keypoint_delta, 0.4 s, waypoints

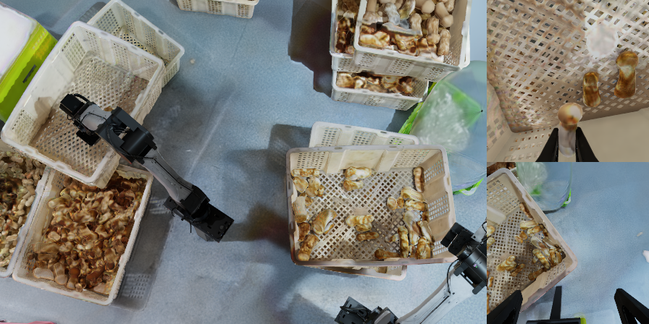R 575 1529 239, 27 89 37, 81 -1 -58, 94. L -481 1889 658, -12 99 11, 61 -1 79, 17. Camera 2209, 0 96 29, 100 0 0

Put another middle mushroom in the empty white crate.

R500500500496500503504500498 L488547496487499498496499503
